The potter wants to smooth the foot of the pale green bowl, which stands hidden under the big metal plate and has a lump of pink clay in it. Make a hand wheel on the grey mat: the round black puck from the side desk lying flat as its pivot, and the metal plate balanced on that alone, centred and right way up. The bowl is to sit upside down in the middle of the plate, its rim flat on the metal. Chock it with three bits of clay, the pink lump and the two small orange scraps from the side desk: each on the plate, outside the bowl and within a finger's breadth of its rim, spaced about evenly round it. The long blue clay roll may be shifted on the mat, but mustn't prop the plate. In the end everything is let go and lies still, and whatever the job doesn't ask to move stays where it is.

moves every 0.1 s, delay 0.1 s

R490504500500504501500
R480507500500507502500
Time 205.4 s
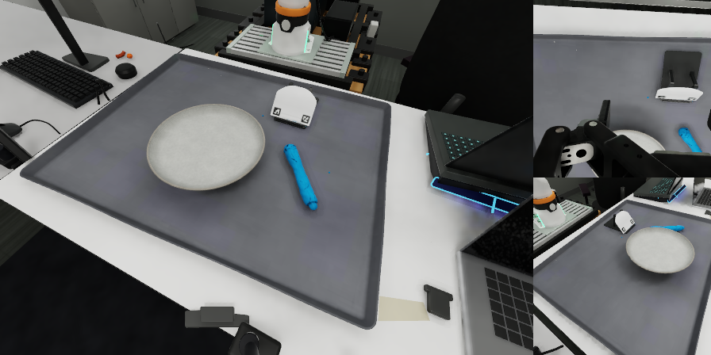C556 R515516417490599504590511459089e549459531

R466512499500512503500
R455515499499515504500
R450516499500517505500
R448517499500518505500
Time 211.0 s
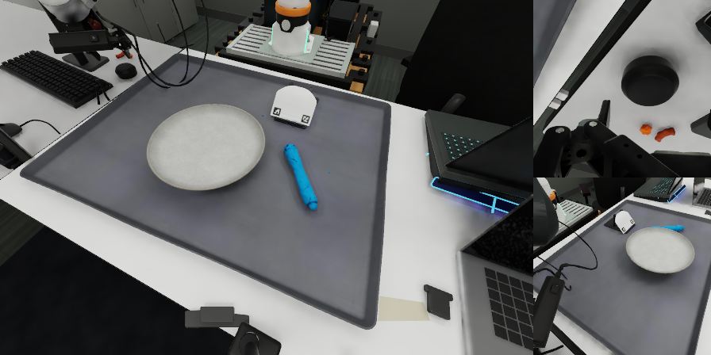C556 R379592433493590542401499484089e473472459

R500498500
hold
hold
hold
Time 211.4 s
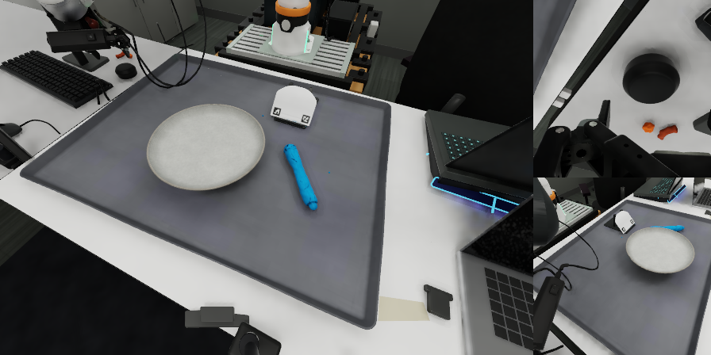C556 R380591433494590543401500486089e473473458

hold
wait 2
R500506503
R500514507
R499521510
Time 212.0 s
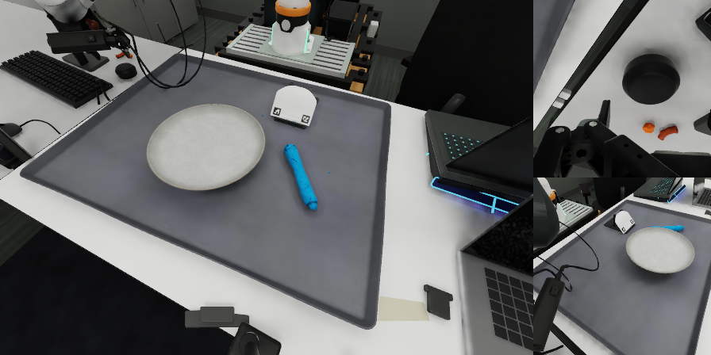C556 R380592433495590544401501487089e472474458

R498526511
R497521507
R497519506
R497517505498499502500
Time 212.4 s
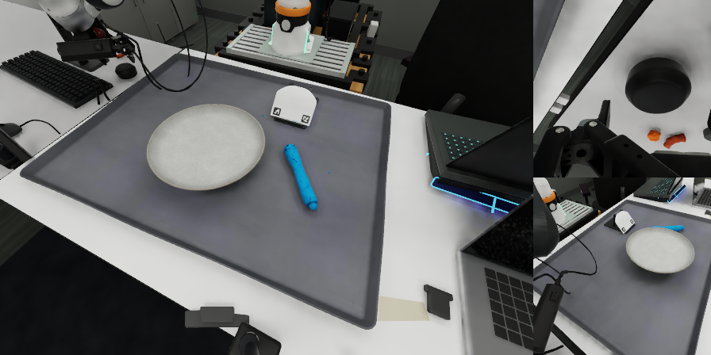C556 R380598436497589545401502488089e471476458

R497516505498499502500
R497513504498498502500
R498512504498498502500
R498511504498498502500
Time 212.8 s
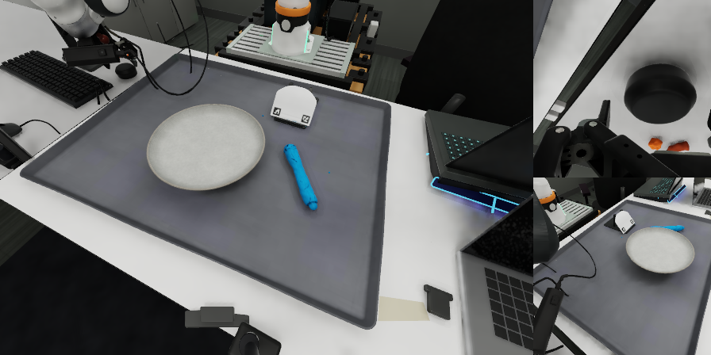C556 R379602438497589545401502488089e469478457

R498511505498498502500
R498511505498498502500
R498512505498498502500
R498510504498498502500
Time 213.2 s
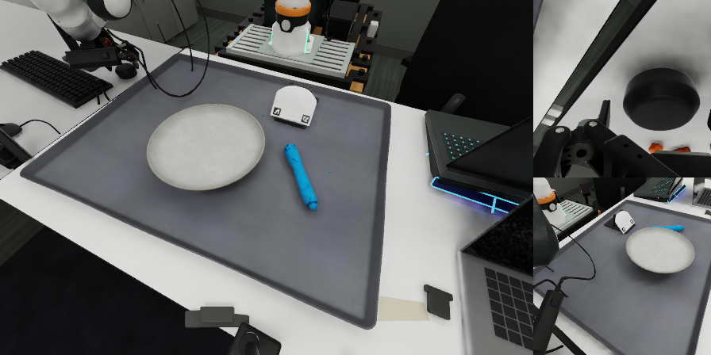C556 R379604439497589545401503488089e469479457

R498508503498498502500
R498505502498498502500
R498503502498498502500
R498503502498498502500
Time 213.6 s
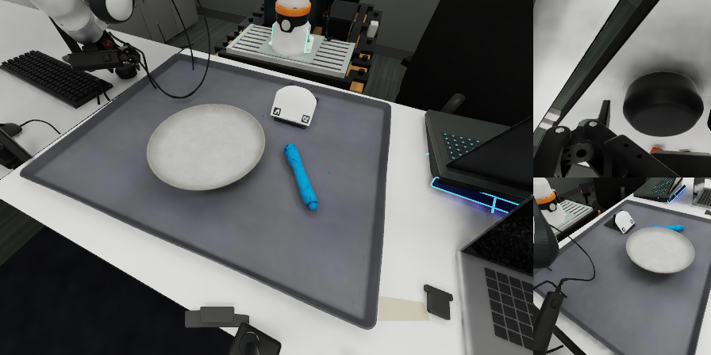C556 R379606439497589545401503488089e468479457

R498502502498498502500
R499502503498498502500
R500500503499498502460
R501498502500499501460
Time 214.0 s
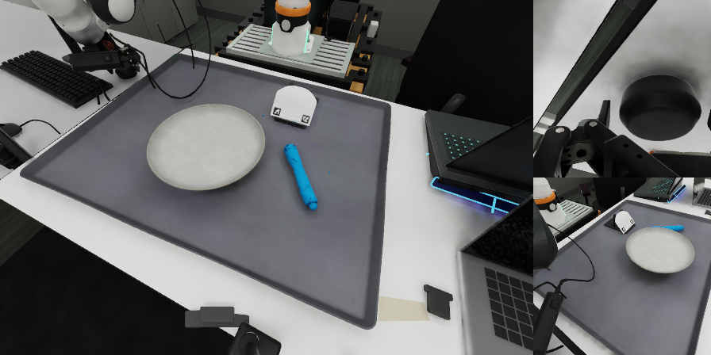C556 R378607439495590543401501487088e468479457

R503496500500500500460
R503495499500500500460
R502496499500500500460
R501497500500500500460
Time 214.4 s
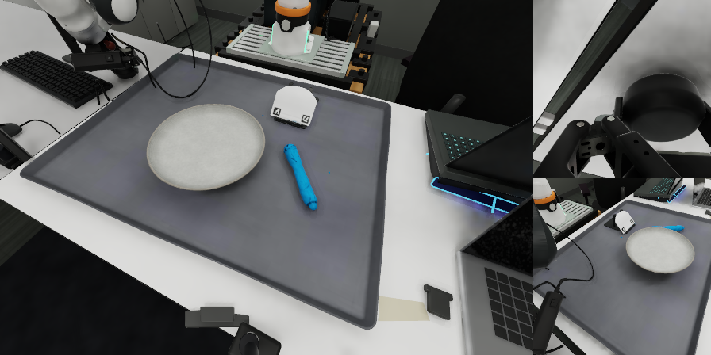C556 R378607440494590543401500486068e468479458

R501498500500500500460
R500500501
hold
hold
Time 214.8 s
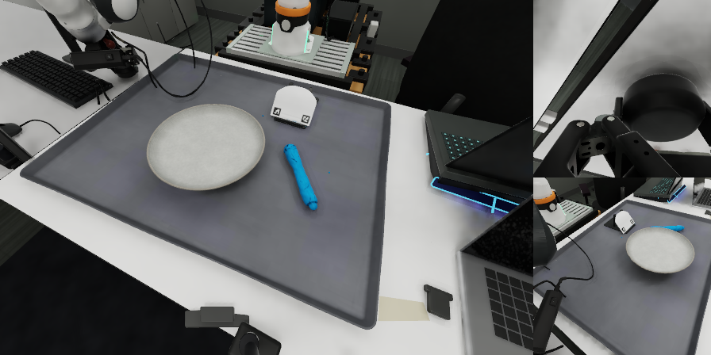C556 R379606440494590543401500486068e469478458

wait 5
R500490499
R500480499
R507470492500493500490
R514464486500488499490
R525464480501481498490
R531466477501477498490
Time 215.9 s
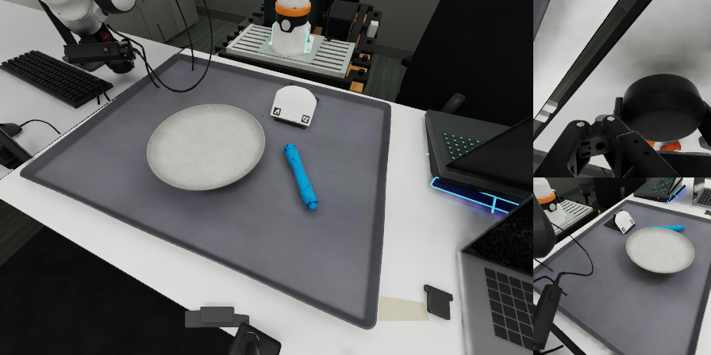C556 R379600436490590542402498481068e472474459

R534471475501474498490
R535475474501473499490
R536479474501473499490
R536481474501473498490
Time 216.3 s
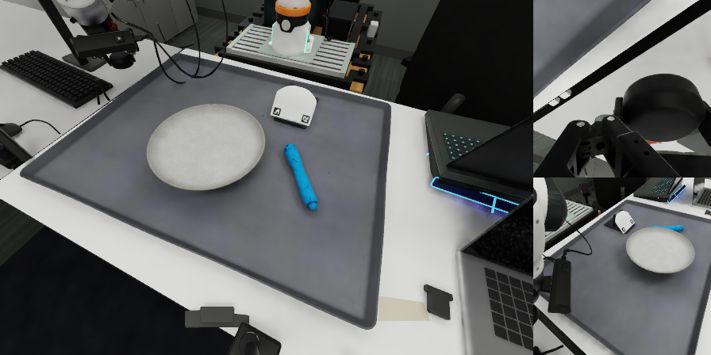C556 R387592427481590539409499459068e480466460

R536484473501472498490
R535485473500472498490
R535488473500472499490
R535490473501472499490
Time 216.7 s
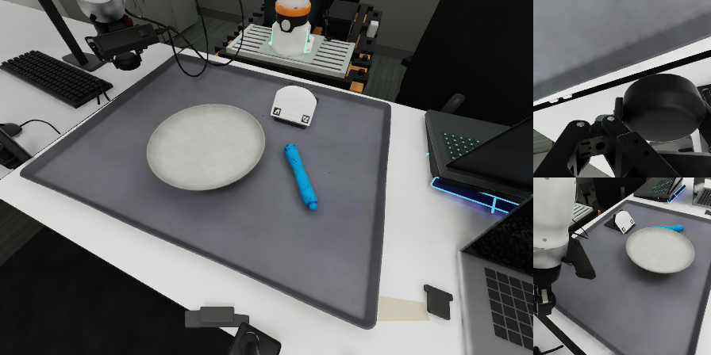C556 R397588417472590533423499436068e488460461

R535494472501472499490
R535496471501473499490
R533499471501473499490
R532501471501472499490
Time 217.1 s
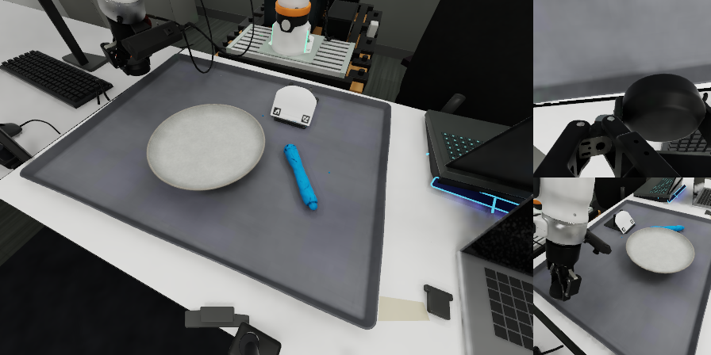C556 R408587407464590525442499418068e493456462

R531504471501472499490
R531506471501472499490
R530508471501472499490
R528510471501472499490
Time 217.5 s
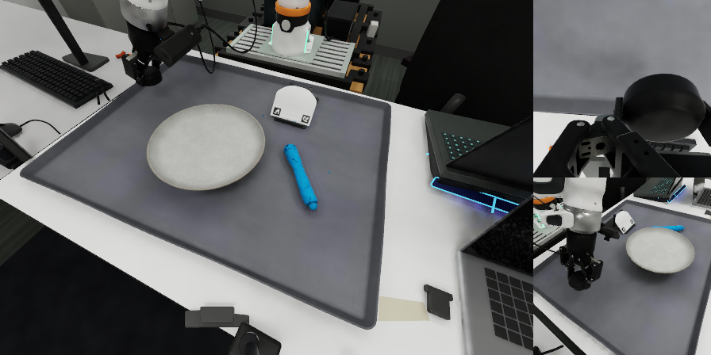C556 R419590396459590512469499405068e497455461

R518507480501480500490
R514509483501482500490
R511511484501483500490
R508511487501486500490
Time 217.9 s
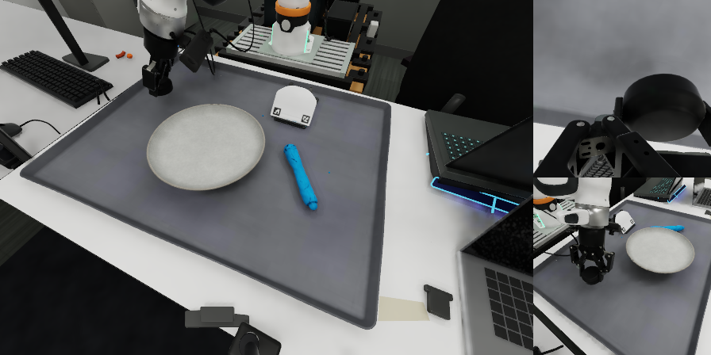C556 R426592391457590505486499401068e497455460

R505516489501490499490
R501518491501493499490
R499519492501494500490
R496515493501496500490
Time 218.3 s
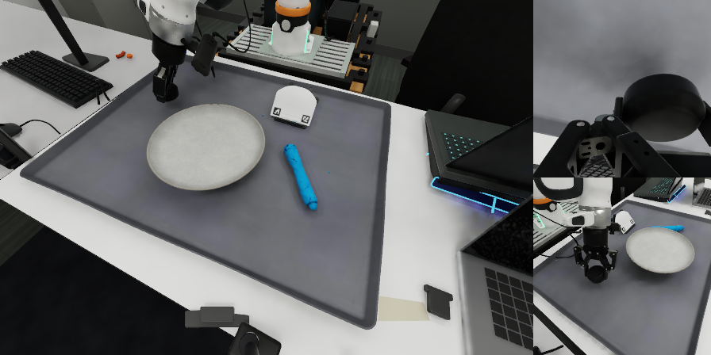C556 R429596389457590502496500400068e496456459

R494513493
R493512493
R492512492
R492513492
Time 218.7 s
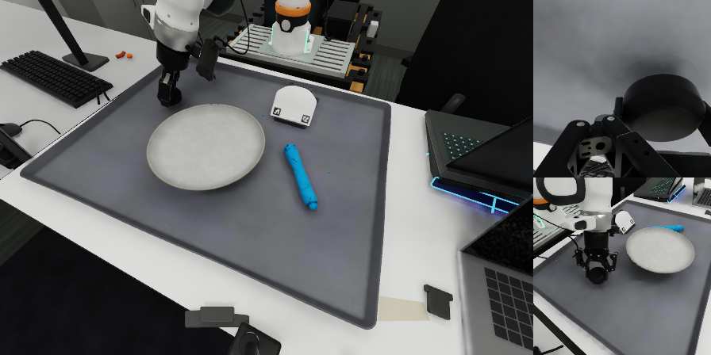C556 R430599389457590502499501400068e495457458

R491513492
R491512492
R491509492
R491506492
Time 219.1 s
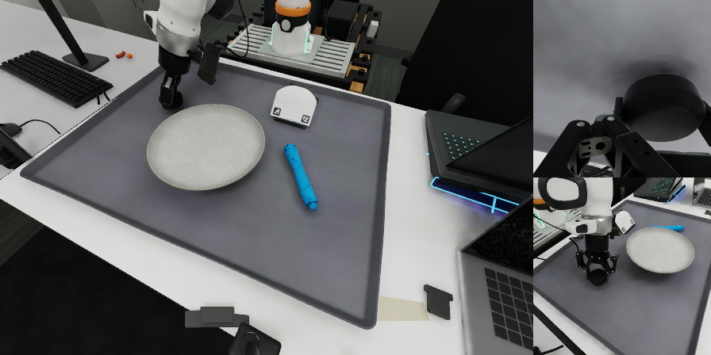C556 R430602389458591502499501400068e494458456

R491504492
R491503493
R493503494
R496503496
